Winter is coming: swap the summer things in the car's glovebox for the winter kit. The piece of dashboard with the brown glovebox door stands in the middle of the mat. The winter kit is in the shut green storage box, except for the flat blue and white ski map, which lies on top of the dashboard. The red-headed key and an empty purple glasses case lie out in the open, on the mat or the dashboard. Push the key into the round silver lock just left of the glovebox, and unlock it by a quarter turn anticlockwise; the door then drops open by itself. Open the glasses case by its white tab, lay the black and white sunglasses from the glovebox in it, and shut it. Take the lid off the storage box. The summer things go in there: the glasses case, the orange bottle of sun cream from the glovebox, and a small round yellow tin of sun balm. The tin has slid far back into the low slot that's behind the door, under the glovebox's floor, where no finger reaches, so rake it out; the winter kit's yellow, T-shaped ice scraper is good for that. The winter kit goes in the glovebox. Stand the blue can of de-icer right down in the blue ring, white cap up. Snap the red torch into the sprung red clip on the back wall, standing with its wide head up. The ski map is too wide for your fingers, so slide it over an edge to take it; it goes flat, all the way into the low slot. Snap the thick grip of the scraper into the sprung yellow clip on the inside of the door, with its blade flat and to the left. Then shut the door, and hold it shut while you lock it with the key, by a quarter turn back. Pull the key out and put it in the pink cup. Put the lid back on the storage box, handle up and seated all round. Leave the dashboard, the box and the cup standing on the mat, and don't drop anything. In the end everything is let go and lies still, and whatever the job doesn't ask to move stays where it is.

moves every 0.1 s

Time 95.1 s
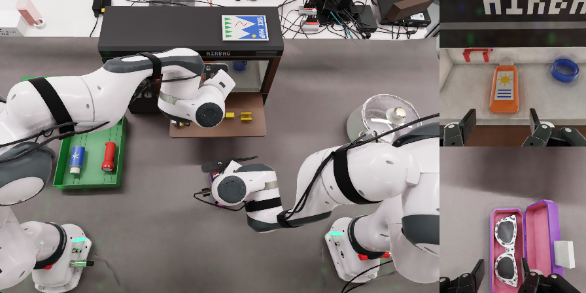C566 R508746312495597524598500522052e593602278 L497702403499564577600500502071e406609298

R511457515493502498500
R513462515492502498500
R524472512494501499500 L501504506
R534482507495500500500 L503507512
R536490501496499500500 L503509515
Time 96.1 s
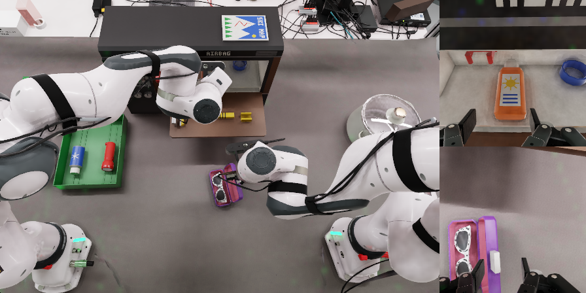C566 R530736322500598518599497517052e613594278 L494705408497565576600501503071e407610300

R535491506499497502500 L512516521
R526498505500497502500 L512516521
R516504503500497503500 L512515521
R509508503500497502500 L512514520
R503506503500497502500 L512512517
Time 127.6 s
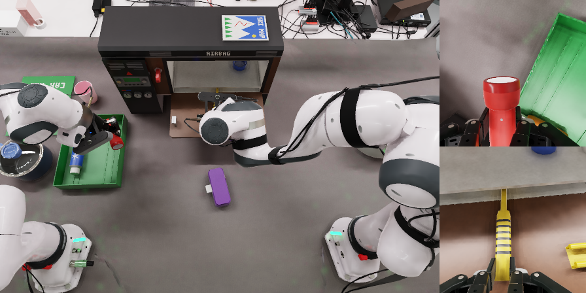C566 R503721378502582557600501495021e594606297 L410726358522596516414527456035e311616280

R492507545498497499490 L527489502505477492490
R492508545498498499490 L526489502504477493490e530473498
R492508544 L525490502504476494490e538468499
R492509543497499499490 L525491503503476495490
R492509537497498499490 L525492502503476496490
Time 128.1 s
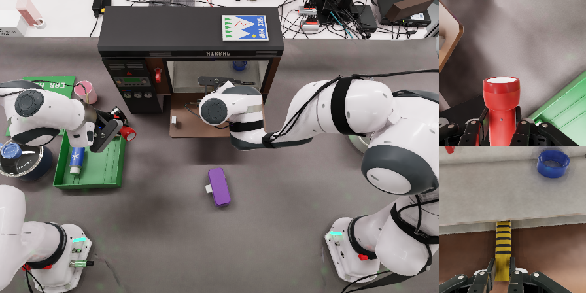C566 R503721394503581558600500496021e591610303 L421717362530591529438542433035e315612279

R492509531496499500490 L525492503503476497490
R493509524496499500490 L525492504502476498490
R493508520496499500490 L525492506502476499490
R501508516496499500490 L524492508502476499490
R508508515496499500490 L525492508502475498490
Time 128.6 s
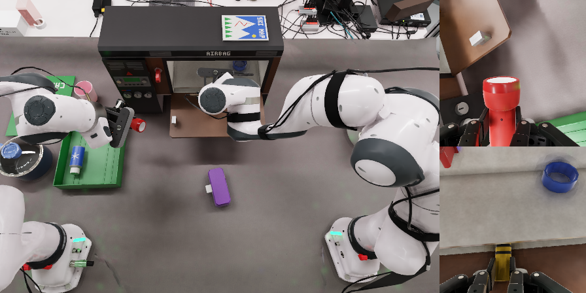C566 R503722401503581559600499496021e590614306 L431707364527588540468547418035e325604277

R516505508496499500490 L522495508502476496490
R521502503496499500490 L519498507502477494490
R527500503496500500490 L516502507502479492490
R533498502496500500490 L515503506502480489490
R537498502497501500490 L515505505502480488490
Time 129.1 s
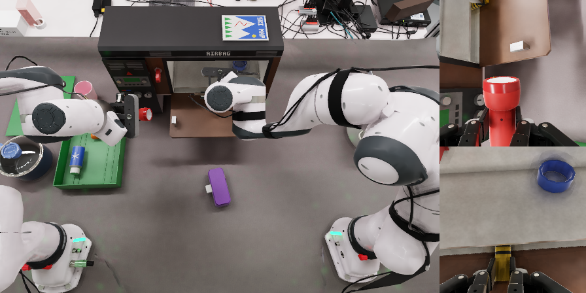C566 R506723402501582558600500498021e591613307 L436701367526582550499552415035e332600275

R538498502 L515506503501480488490
R538498501 L516508502501481488490
R537497501 L517509501501481488490
R529497493498502499490 L517510501501482488490
R520497485499504499490 L517511500500482488490
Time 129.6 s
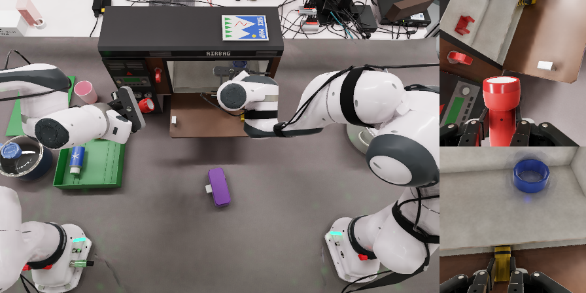C566 R516723402502583556600500496022e595609305 L439695370527573563537552423035e337597271

R510497476499506499490 L516513500500482488490
R503497470499507499490 L514514500500481488490
R500497464499506499490 L513515500500481488490
R500497462499505499490 L513515499501481488490
R504497460499504499490 L514516498501482488490
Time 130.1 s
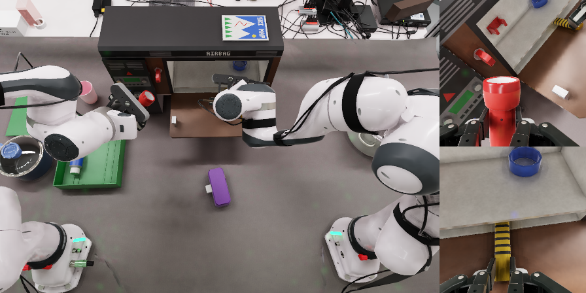C566 R514723393505583556600501490022e596607301 L441691372524564573567543440035e340596271

R509497458499503499490 L515516497501482489490e536490505
R512497457 L516518496501482489490e537490506
R514497456 L516519496501482489490
R514496456 L515522497501482489490
R514496455 L515523497501483489490
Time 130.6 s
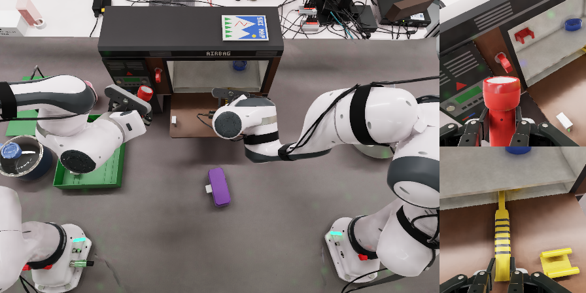C566 R514723380505583555599501489022e597604295 L443689373518557580587529460035e343595270

R514495456 L515523497502483489490
R514495456 L515523497502483489490
R514495460 L515524496502484490490
R513495464 L514525496501486492490
R513495470 L513527495500488494490
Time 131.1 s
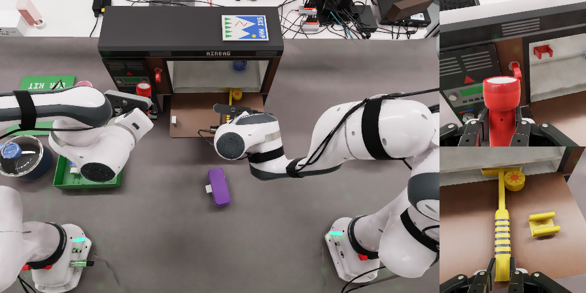C566 R516723364505583555599501489022e601600289 L444687375508548587599509486035e349593272

R512495480 L511528494499492498490
R510496483 L510529493498493500490
R509497485 L509529492497493500490
R508498485 L509529492497494500490
R507498485 L510529492497494501490
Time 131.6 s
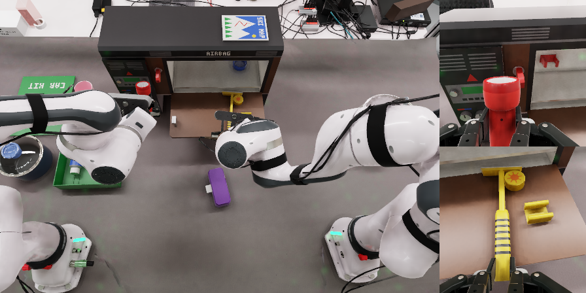C566 R517723358505583555599501489022e602599287 L445686376504545589600500495035e353593272

R507498486 L509530491497495502490
R507497486 L509530491497495502490
R508498486 L509530491497495502490
R508498489 L509530491496496503490
R508497491 L509530491496498504490
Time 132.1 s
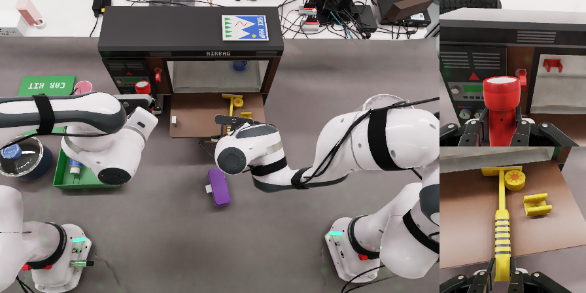C566 R516723355505583555599501489022e603599286 L445686376501544590600496501035e355592273

R508497494 L509530490496499505490
R508497495 L508530490496499505490
R508497495 L508530490496499505490
R508497495 L507528492496500505490
R507497496 L504523496497500505490
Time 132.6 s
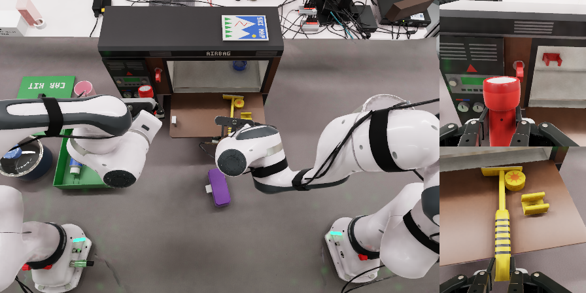C566 R517723354506583555599500489022e603598285 L447690374500546589600497502035e359592273

R505497497 L501518499498500504490
R503498499 L500511500499500503490
L499505500
hold
R499502501 L499498499
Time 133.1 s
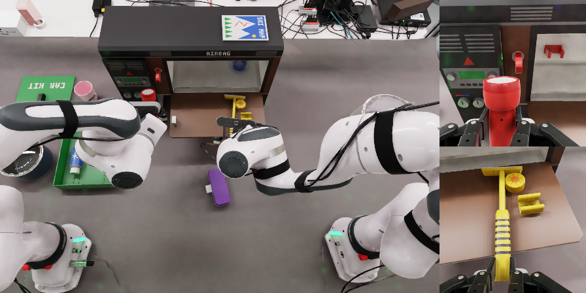C566 R519722354507583556599500488021e604598284 L448694374498547588600501502035e364592274

R499502501 L499498499
R499502501 L498498498
R499502500 L498498498
R498502500 L498498498
R498502499 L498498498
R498502500 L498498499
R498502500 L498498499
R498502500 L497498499
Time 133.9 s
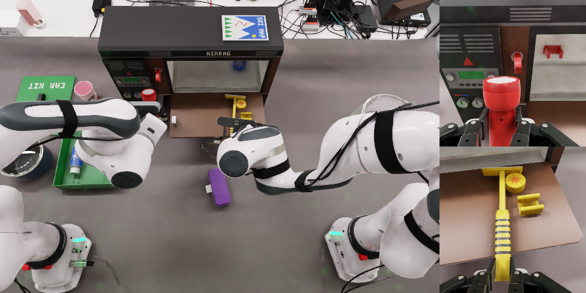C566 R519722354507583556599500488021e604598284 L448694374498547588600500502035e364592274

R498502500 L497499499
R498502500 L497500499
R498501500 L497501499
R498501500 L497502499
R498501500 L497502500
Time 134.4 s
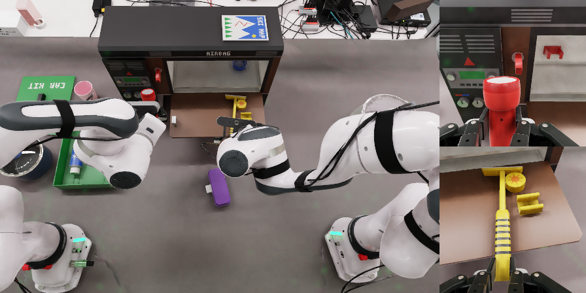C566 R519722354507583555599500488021e604598284 L448694374498547588600499502035e363592274

R498501500 L498501500
R498501501
R498501501
R498501501
R498500501
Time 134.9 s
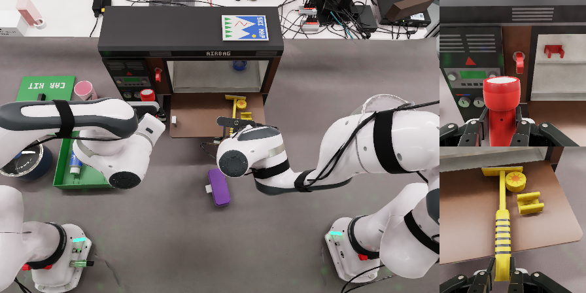C566 R519723354507583555599500488021e604598284 L447694374498547588600500502035e363592274

hold
hold
hold
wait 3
R499491502
R497481503
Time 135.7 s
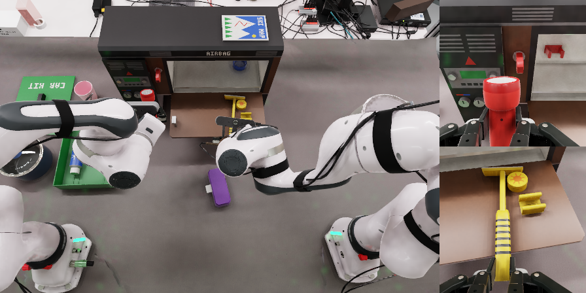C566 R518723354507583555599500488021e604598285 L447694374498547588600500502035e363592274

R496472505
R497465507
R505457510499494498490
R512451513496488497490
R519453515494482497490
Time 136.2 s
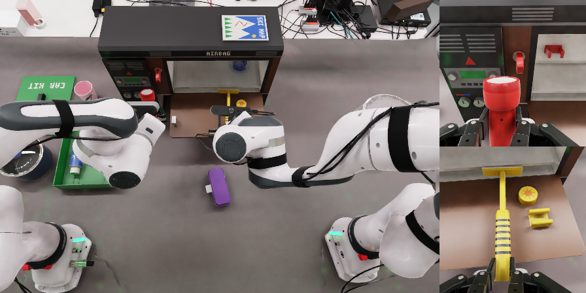C566 R515712357504586551600498497021e608596283 L447694374498547588600500502035e363592274

R522457515494478499490
R523466511493476500490
R525475506493475499490
R524480502493475499490
R523483500494475499490
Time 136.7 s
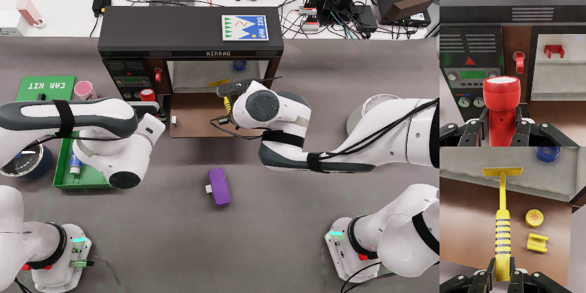C566 R519701364490591540596498529021e617594279 L447694374498547588600500502035e363592274

R522485499494475500490
R522486498494475500490
R521488497494475499490
R520489495494474499490
R517495496495474500490
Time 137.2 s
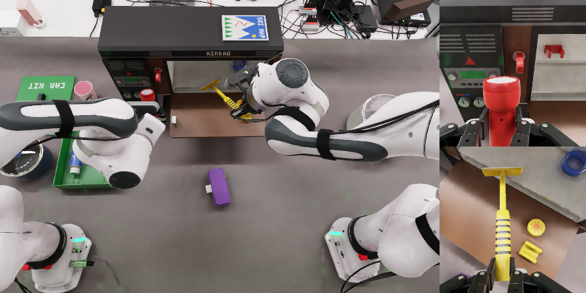C566 R524697367480594528583500556021e622593278 L447694374498547588600500502035e363592274

R516500496496474501490
R515506499498475503490
R513511500501475506490
R512514502503475509490
R512516503504476510490
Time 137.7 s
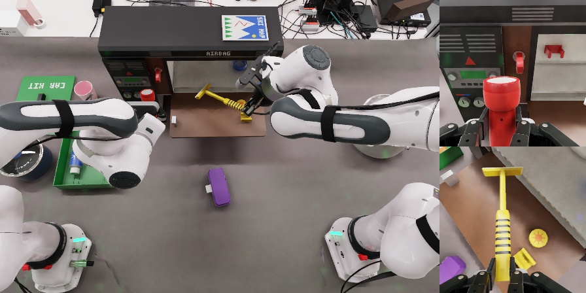C566 R529699372465592517556506583021e624593280 L447694374498547588600500502035e363592274

R512518504505476510490
R512518504505476510490
R512519505506476509490
R513520506506476509490
R513518503504479508490 L512491505504500501490
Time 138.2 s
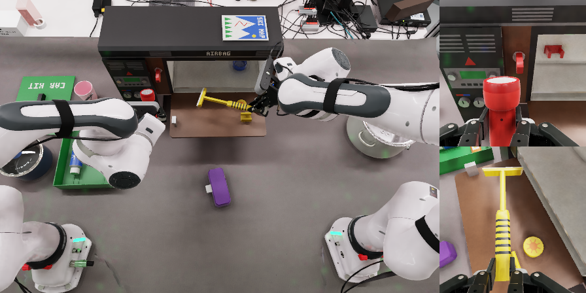C566 R535705376448585510526504596021e624593283 L447694374498547588600500502035e363592274

R512516501503481507490 L524482509508500502490
R509512500502483506490 L534474513512500503490
R503507499501488505490 L532479512512499504490
R503510499501489504490 L538489516514499504490
R505513499501489504490 L543498521515498504490
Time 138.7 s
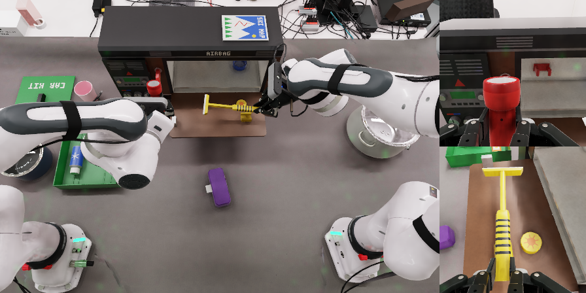C566 R540710378441581504508500600021e622594286 L455684377499537593600501500035e367592274

R508517499501487504490 L549503525517498502490
R507514500499490503490 L543507521515498501490
R504515500498494502490 L544515523515498500490
R499514499498497501490 L543520525515499500490
R497515497 L542522526514499499490
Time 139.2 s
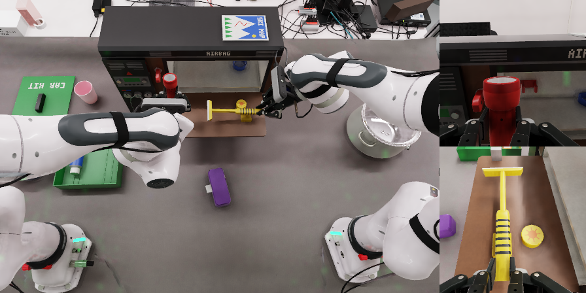C566 R543715379439579501499498600021e619595289 L467684384499523597600502501035e385594276

R496513496 L537521523512500499490
R496510495 L533521520511500499490
R496507495 L528519518510500499490
R495505495 L524517515508500499490
R495503495 L520515513507500499490
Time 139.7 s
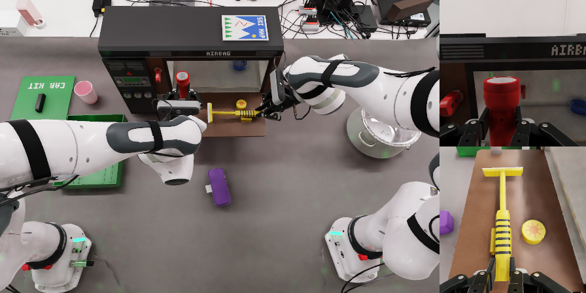C566 R543719379439580500498498600021e616596290 L476689391500511599600501500035e402600278

R495502495 L517514511506500499490
R495502495498499500490 L515513510506500499490
R496503495 L513514510505500499490
R496504495 L512514510505500499490
R496504494 L512515510505500499490
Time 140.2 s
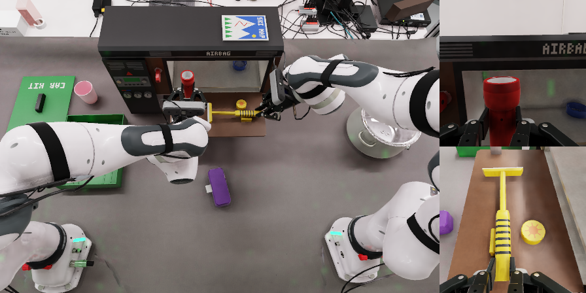C566 R543719379439579501498498600021e615596290 L480690393502508600600501498035e407602279

R496504494 L510514509504500499490
R496504494 L508514507504500499490e517513509
R496504494 L507512506503499499490e514511509
R496504494 L505512505
R496504494 L505511504
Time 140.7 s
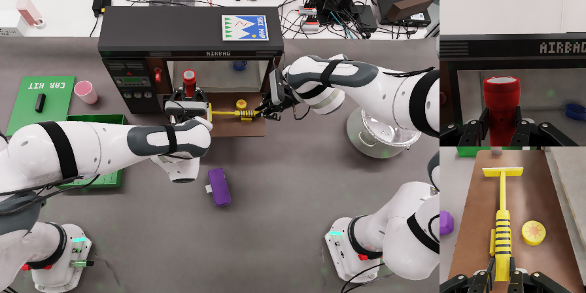C566 R542719379439579500498498600021e615596290 L481691394502505600600501498035e409604280

R497504495 L505511503
R499504497 L505511502
L504509501
L502506501
hold
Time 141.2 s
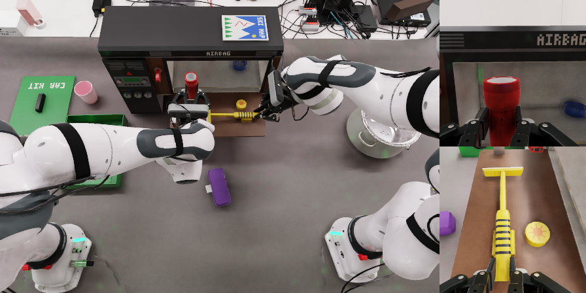C566 R542720378439579499497499600021e615596291 L483695395501503600600500499035e412606281

L499498501
L498496500
L498496499
L498497498
L498498498
L498498498
L498498498
L498498498
L498498498
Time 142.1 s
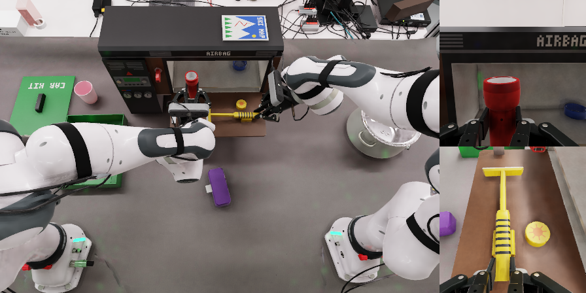C566 R542720378439579499497500600021e615596291 L483694396501503600600500499035e413607281

L498499498
L497500498
L497502498
L498502498
L499502498
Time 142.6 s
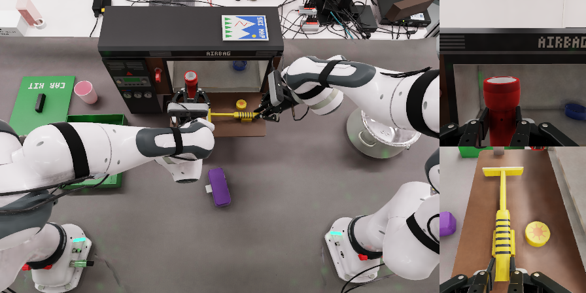C566 R542720378439579499497500600021e615596291 L482694395501503600600500499035e412606281

hold
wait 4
L502501508
L504502516
L504502524
L504502532501500500490
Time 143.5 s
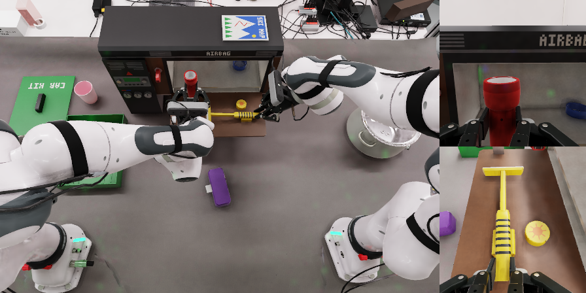C566 R542720378439579499498500600021e615596291 L482694397501505600600500499035e412606282

L504502539
L506503543503501501490
L508505546503501501490
L509507547503502501490
L511508547503502501490e518522525
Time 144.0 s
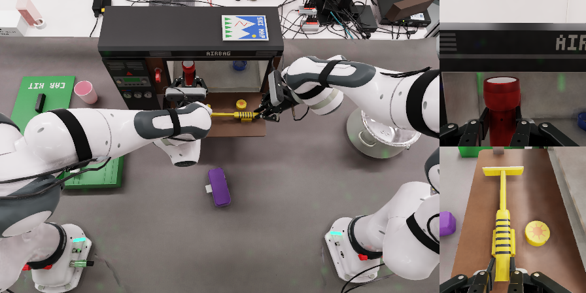C566 R542720378439579499498500600021e615596291 L480693409500505600600499500035e412608286

L511508547503502501490e517523526
L511508545503502501490
L511508544
L512508541
L512509539
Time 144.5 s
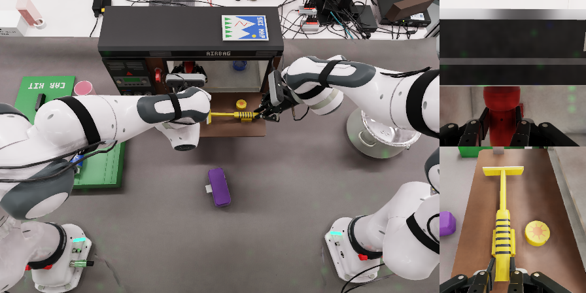C566 R542720378439579499498500600021e615596291 L479692422500505600600499500035e414612293

R500502499 L512509536
R501503499 L512509534
R501506499 L511509532
R501508498500500499490 L511508531e510521521
R501512499500500498490 L510508530e509520521
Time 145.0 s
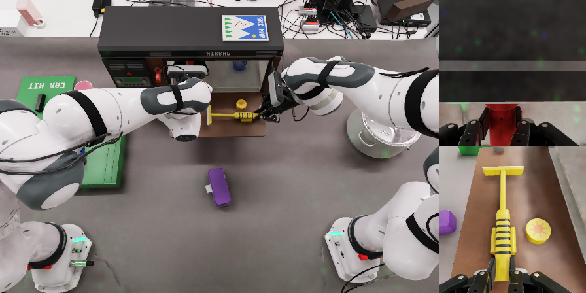C566 R542721378440580498498500600021e614597291 L481693429501505600600499499035e416615296

R500513500500500497490 L507508531
R497507501 L504509528
R497509501501500498490 L504508527
R497512501501500497490 L504508526
R497514501501500496490 L505508525
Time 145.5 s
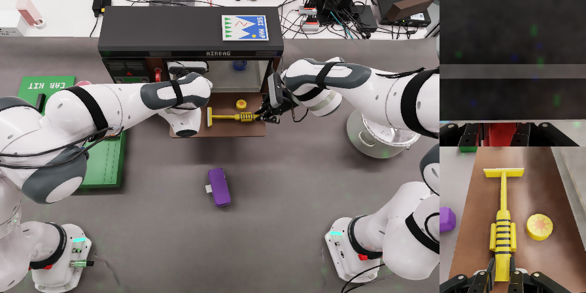C566 R543723377441581498498501600021e613597291 L481693433501505600600499499035e416617299

R497517501501500495490 L505510521
R497520500501500495490 L504512517
R497523500501500494490 L504514514
R498522500500500494490 L504513511e504513513
R498522500500500495490 L504513511e504512512
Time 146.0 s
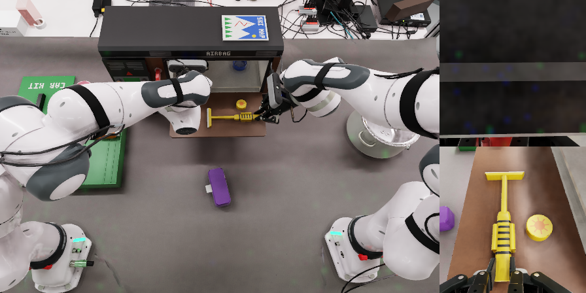C566 R543723378441581499498500600021e613597291 L481693436501504600600500499035e416618301

R499522500500500495490 L503513510
R499522500500500495490 L503512509
R499522500500500495490 L503511509
R499522500500500495490 L503511508
R499522500500500495490 L503511508
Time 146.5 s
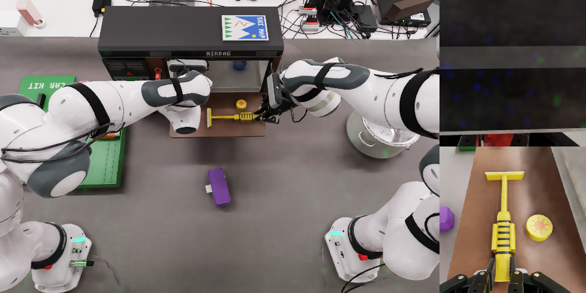C566 R543723378441581499498500600021e613597291 L481694436502504600600500498035e416618302

R499522500500500495490 L502509506
R499522500500500495490 L502505505
R499522500500500495490 L502499504
R499522500500500495490 L502497504
R499522500500500495490 L502497503
R499522500500500495490 L502497503
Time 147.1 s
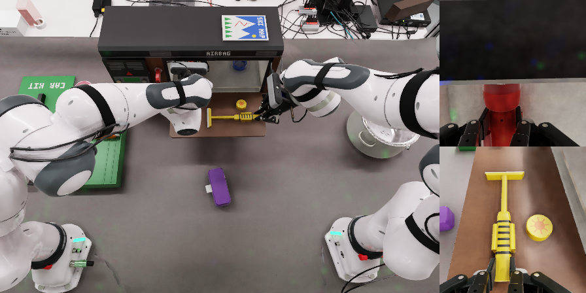C566 R543723378441581499498500600021e613597291 L481697437501503600600501499035e417621303

R499522500500500495523 L502497503500500499518
R499522500500500495523 L502497503500500499518
R499522500500500495523 L502497503500500499518
R497517500500500496513 L502498502499500499510
R497516496499499496500 L502500499
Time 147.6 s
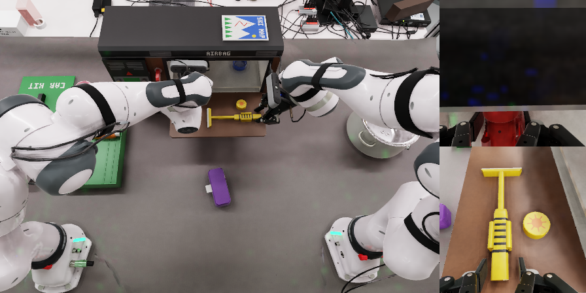C566 R543725379443582499499500600044e611598292 L481696439501502600600500499053e417621304

R498516495499499497500 L502501497
R498516495499499497500 L501502497
R498516495499499497500 L500501497
R498516495499499497500 L500500497
R498516495499499497500 L499500497
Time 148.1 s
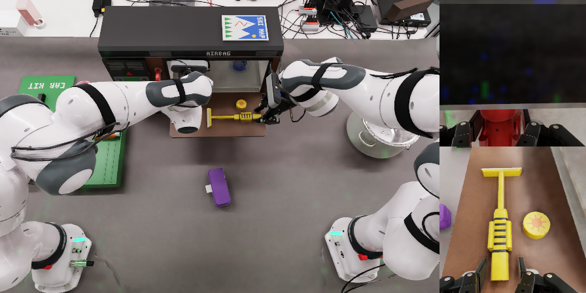C566 R543725379443582499499500600044e611598292 L482696439502503600600500498053e417621304

R498516495499499497500 L499499498
R498516495499499497500 L499499498
R498511495499499497500 L498499498
R498505495499499497500 L498499498
R498497495499499497500 L498499498
R499490495500499497500 L498499498
R502475494 L498499498
R505460493 L498499498
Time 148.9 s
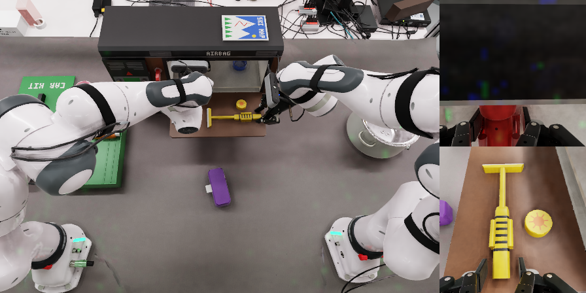C566 R544724378447585498497501600044e612597291 L482696438502503600600500498053e417621304

R505452494 L498499499
R499440493501501505500 L498498491
R494434491501501506500 L498498482
R490432489501501507500 L498498475e492487492
R486432489501500507500 L497496471e490485491
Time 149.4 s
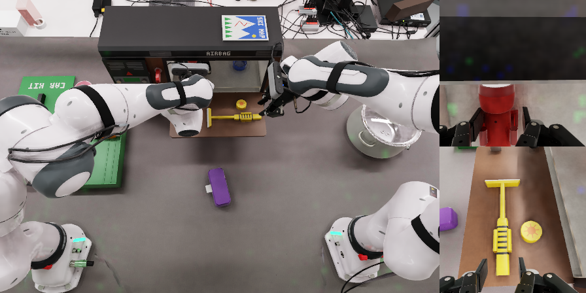C566 R544710379448585500499500600044e622594287 L483697435502504600600500498053e417620302

R484433490501500507500 L496496470500498500500
R483433491501500506500 L495496470
R485445493501500505500 L494496479
R484444497501500505500 L496496473499499501500
R484443500501500504500 L497496467498499501500
